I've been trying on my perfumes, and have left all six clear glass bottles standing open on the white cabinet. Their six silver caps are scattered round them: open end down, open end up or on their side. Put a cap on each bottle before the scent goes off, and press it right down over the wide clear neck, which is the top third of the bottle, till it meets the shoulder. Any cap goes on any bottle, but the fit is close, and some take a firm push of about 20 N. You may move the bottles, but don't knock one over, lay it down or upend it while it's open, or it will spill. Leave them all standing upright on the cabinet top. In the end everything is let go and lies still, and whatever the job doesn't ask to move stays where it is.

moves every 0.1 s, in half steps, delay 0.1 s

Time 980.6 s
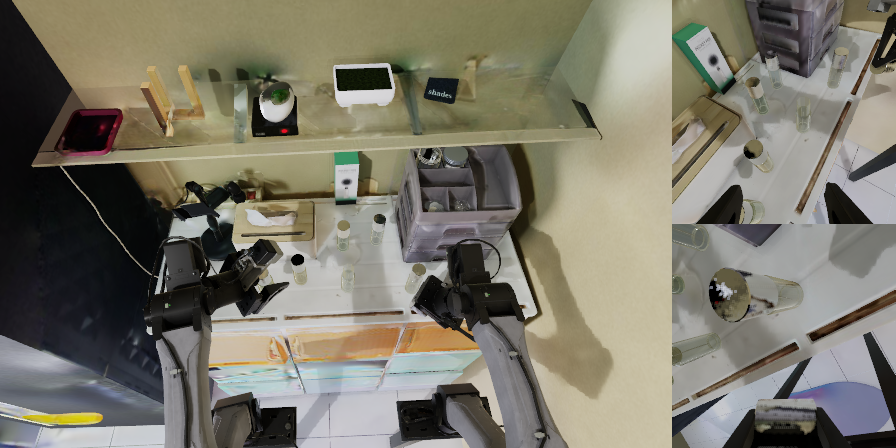C557 R543696327470590533581542459037 L470670331566553553556511418057

R411448523517466536490 L492514503501496506500
R406442521520464540490 L492512503501496506500
R422444516519470534490 L494508501501498506500
R416440516519470536490 L496502500
R408436515516470540490
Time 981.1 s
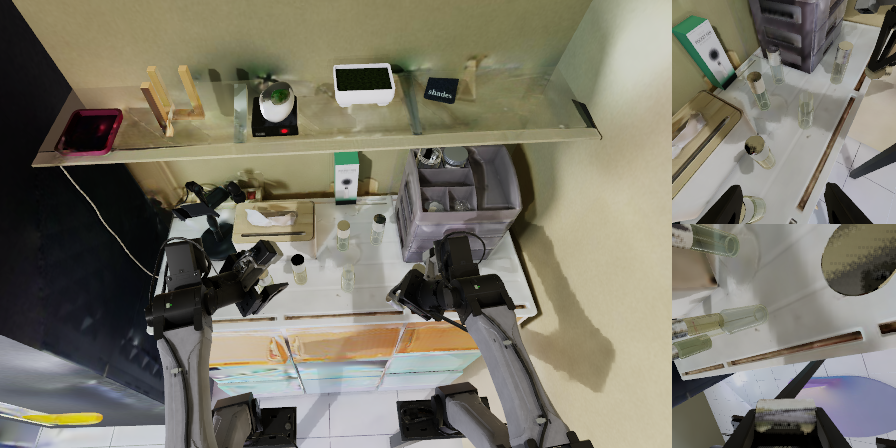C557 R532693330452583530579555472037 L469672332565555553557511419057

R422442512515474534490
R418440514514472538490
R410434513516470542490
R425440511515474536490
R419434510516470538490
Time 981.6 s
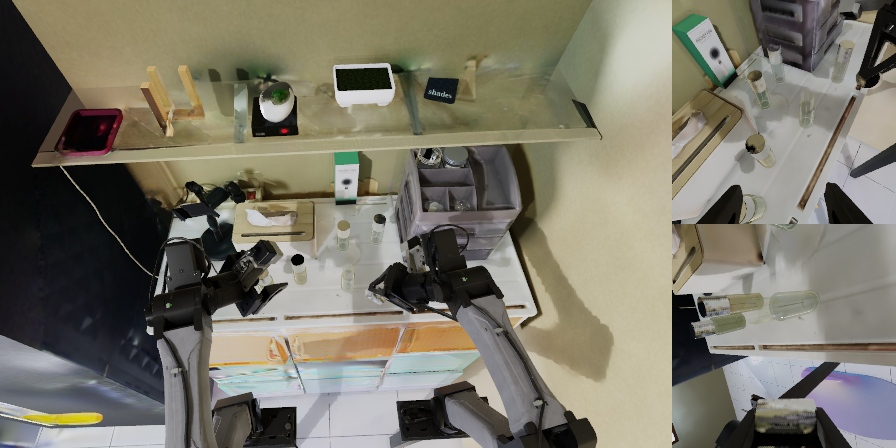C557 R520689332436573524572568486037 L469672332564555553557511419057

R412430512516468542490
R396426512518460546490
R392424512517458548490
R392420512519458550490
R394418512519456552490
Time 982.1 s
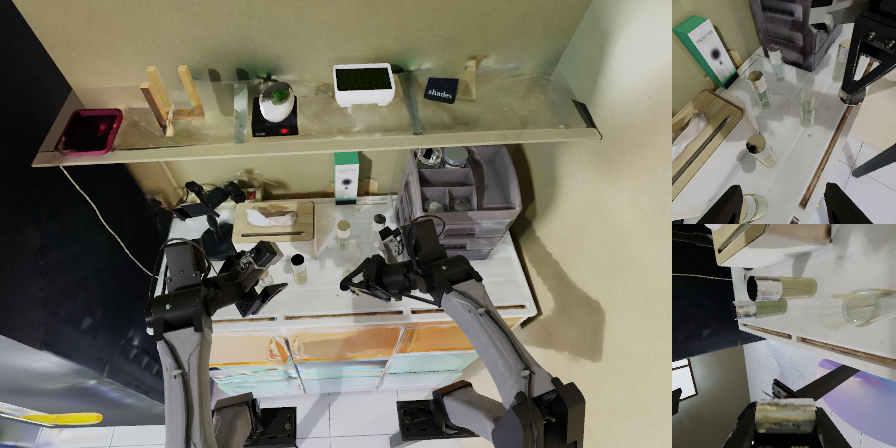C557 R504685334419558511558581503037 L469672331564555554557513419057

R397422510519456552490
R403428511519458550490
R429434503516468540490
R438436502516470538490
R441436502517470536490
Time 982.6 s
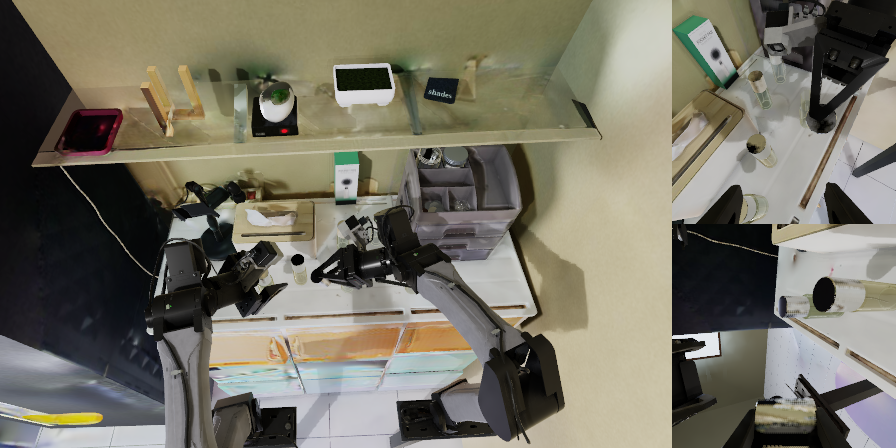C557 R490682338409540498540590516037 L469672331564555554557513419057

R440442502515470534490
R454448498511474527490
R462452494510478525490
R464452494510480523490
R464458494508480521490
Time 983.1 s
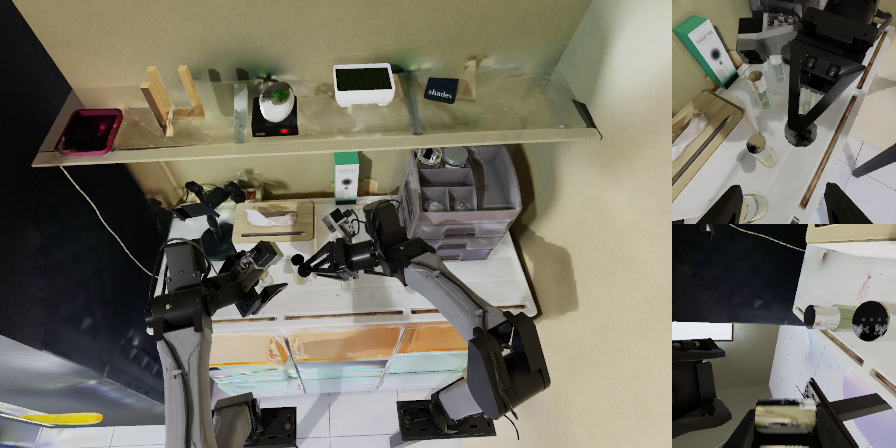C557 R484680340406532491529593522037 L469672331564555554557513419057

R466462495506480519490
R471462493506482519490
R473464491504484517490
R473466491503484514490
R475466490503486512490
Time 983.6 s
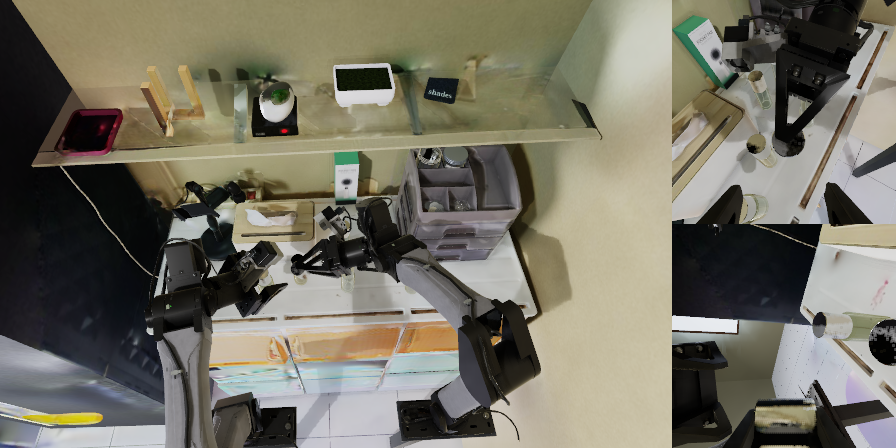C557 R480681341405528486524594524037 L469672331564555554557513419057

R481466490503488512490
R485464486503488512490
R487464489503488512490
R487466489503488512490
R487466489503490510490
